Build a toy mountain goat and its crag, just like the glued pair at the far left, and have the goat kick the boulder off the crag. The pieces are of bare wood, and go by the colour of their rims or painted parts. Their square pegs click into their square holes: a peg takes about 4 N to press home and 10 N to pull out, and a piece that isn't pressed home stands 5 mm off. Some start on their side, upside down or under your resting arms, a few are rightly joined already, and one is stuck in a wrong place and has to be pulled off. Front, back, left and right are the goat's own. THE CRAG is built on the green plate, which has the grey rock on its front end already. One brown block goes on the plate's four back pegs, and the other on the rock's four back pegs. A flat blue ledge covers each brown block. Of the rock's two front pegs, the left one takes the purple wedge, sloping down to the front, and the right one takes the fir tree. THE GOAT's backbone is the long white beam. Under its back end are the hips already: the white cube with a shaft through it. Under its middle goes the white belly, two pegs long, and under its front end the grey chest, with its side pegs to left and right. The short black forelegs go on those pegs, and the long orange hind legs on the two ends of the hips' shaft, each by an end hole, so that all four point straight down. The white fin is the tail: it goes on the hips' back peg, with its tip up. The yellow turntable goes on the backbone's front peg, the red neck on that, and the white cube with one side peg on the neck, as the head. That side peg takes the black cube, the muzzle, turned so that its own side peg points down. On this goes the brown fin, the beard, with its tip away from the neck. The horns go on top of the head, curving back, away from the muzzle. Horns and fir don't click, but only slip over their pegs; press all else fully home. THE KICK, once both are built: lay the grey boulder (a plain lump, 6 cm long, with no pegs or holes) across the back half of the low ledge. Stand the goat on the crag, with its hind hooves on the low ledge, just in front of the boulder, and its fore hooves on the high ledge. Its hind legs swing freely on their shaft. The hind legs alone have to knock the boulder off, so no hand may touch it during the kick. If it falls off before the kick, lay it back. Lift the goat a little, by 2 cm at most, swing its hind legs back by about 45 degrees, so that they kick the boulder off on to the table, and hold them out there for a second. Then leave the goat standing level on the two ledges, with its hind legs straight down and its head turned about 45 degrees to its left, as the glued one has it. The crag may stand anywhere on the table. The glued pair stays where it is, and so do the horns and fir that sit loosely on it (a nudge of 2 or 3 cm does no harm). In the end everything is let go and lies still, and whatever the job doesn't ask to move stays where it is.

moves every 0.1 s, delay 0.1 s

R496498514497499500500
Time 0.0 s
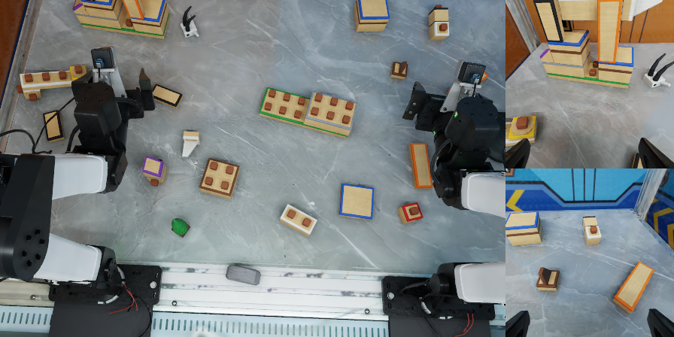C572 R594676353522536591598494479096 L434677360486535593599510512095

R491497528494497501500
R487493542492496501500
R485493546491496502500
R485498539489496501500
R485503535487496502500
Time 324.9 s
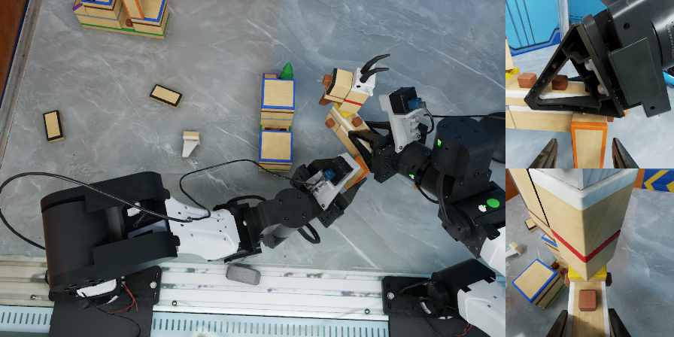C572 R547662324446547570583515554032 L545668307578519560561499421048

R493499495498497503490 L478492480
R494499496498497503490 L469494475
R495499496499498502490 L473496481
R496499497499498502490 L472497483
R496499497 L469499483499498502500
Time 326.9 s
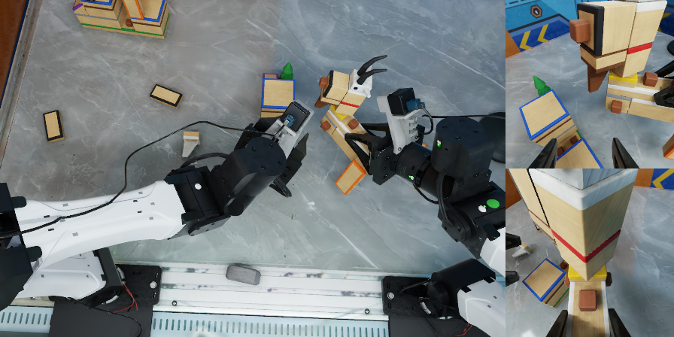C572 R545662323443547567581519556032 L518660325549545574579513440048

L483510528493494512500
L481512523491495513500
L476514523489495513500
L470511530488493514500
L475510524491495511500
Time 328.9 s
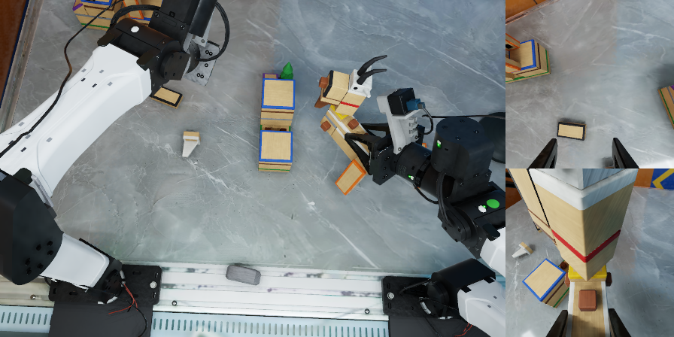C572 R545662323443547567581519556032 L472658358498582557592523469048

L467519503486494504500
L468520499486494503500
L467521497485494502500
L461523497484493502500
L467520498486494502500
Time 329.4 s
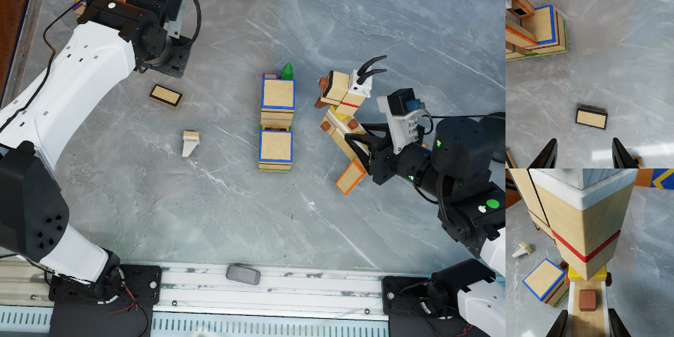C572 R545662323443547567581519556032 L457663361489589545595522478048

L468520494485494501500
L467520492484494500500
L461521491483492499500
L469519492486494500500
L470519488485494499500
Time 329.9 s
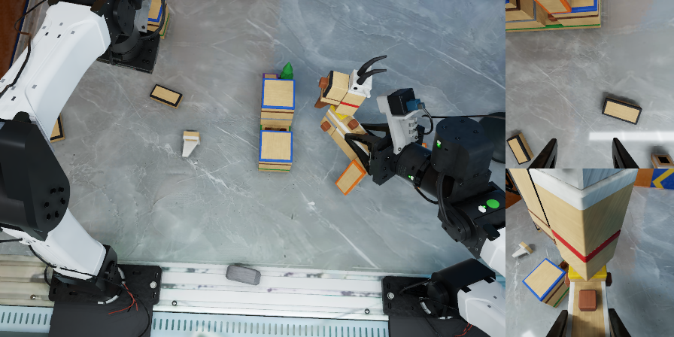C572 R545662323443547567581519556032 L441667361484594531597521488048

L469519486484494498500
L464519485483492497500
L458520481481490496500
L459521477481490495500
L465519476481491495500
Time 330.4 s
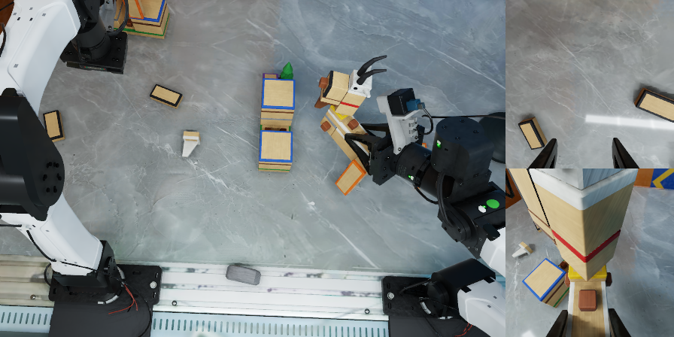C572 R545662323443547567581519556032 L427671358484597515599517498048

R493498497499496500490 L466519473481491493500
R486496494499493500490 L466518471481490492500
R483495492499491500490 L469517471482490492500
R474492488499486500490 L470516468482490491500
R469488486499482500490 L471515467481490489500
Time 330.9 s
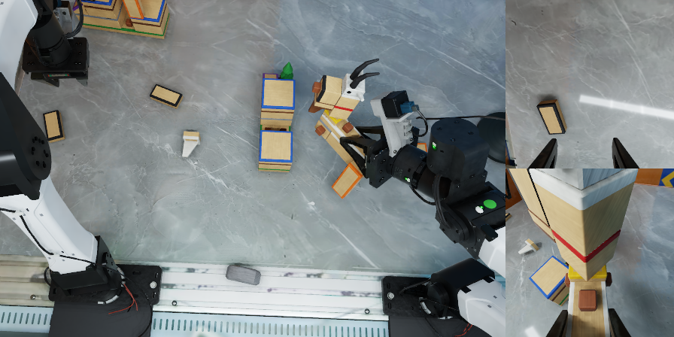C572 R541663321439547563577519561032 L411675352488599498599512512048

R469486486499482500490 L476513469483491489500
R471485485499482501490 L480514469484491489500
R475488484498484500490 L486513469485493489500
R477491485498485500490 L490513471486494489500
R480492486498487500490 L492512475487494490500
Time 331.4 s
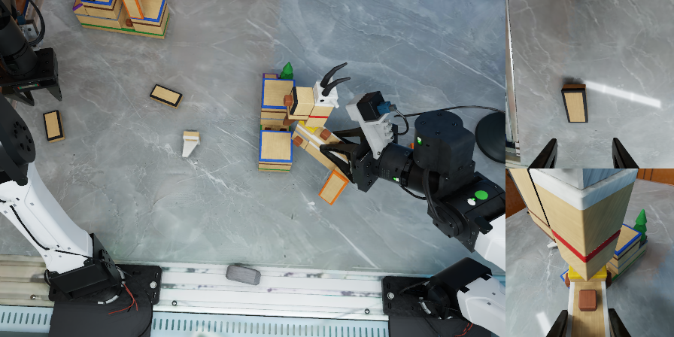C572 R531659316427547550564520575032 L400678344497599485597507524048

R487494491498491500490 L497510480489497492500
R490494492498492500490 L502511484491499493500
R491494494498493499490 L505513485492500494500
R490494493498493499490 L505515485492499494500
R490493493499493500490 L504518484492499494500
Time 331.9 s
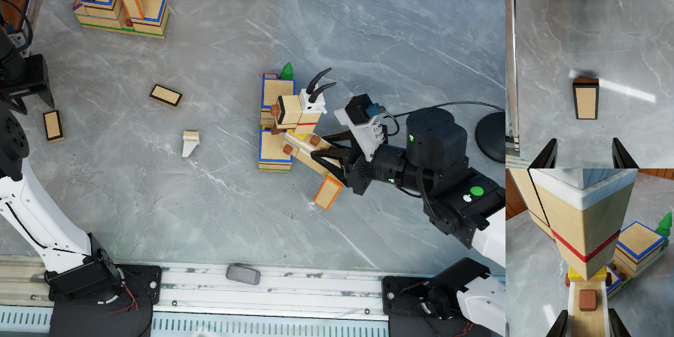C572 R528658314423547544558521579032 L398680341500598482596505527048

R490494493499493500490 L503518484493499494500
R491494493498494500490 L502519485493499494500
R491494494498494500490 L503518486493499495500
R493494495499495500490 L503515488494500495500
R495495497499496500490 L504513489494500495500
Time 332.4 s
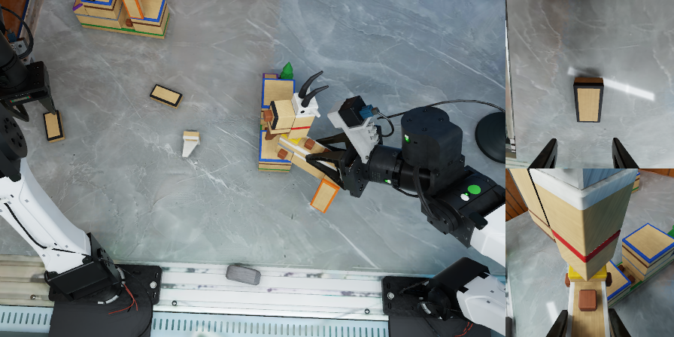C572 R526657312421547540554521581032 L397683339501598480596504528048

R495495497499496500490 L504511490494500495500
R496495498499497500490 L504510489494500495500
R496495498499497500490 L504510489494500495500
R496496498 L504510489493500495500
R498498498 L504509489494500495500
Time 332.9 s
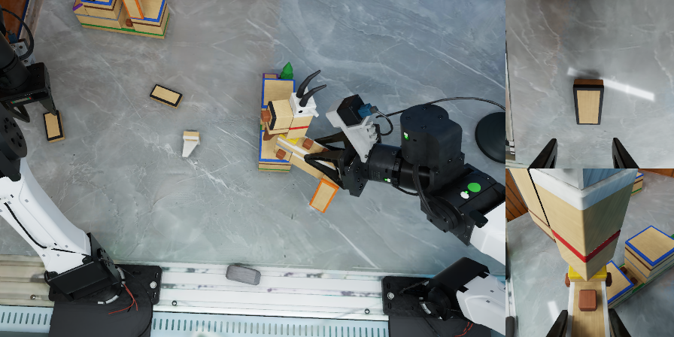C572 R525656312420547539553521582032 L397684339502598480596504528048

R499501498 L505506491495500496500
L504502493496500498500
L503499496
L502499498
hold
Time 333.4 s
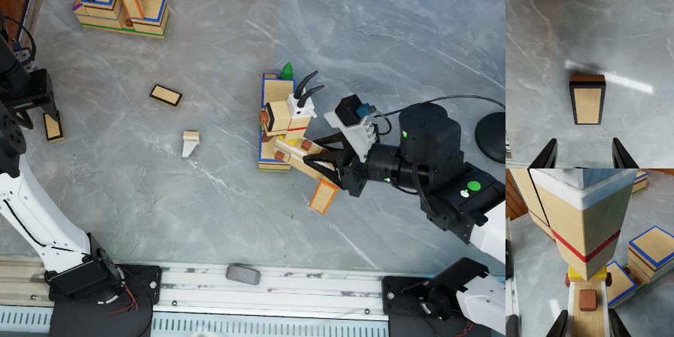C572 R525656312420547537552522583032 L398685337505597475596502528048

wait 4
L498500501
L498499501
hold
hold
L501508502
L503515503
L503516502
L502518500
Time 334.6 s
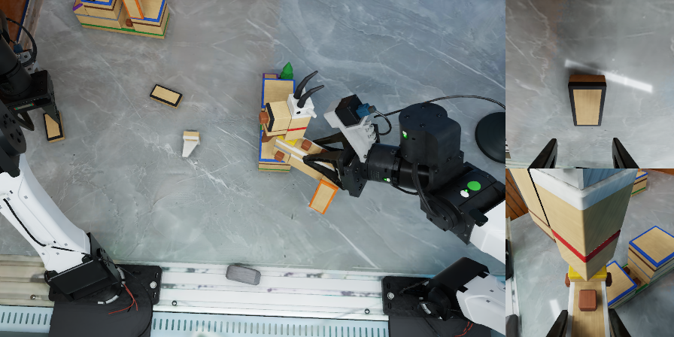C572 R525656311420547537552522583032 L398688336506596474596502528048

L501517499
L500516499
L500513500
L499512500
L500512500
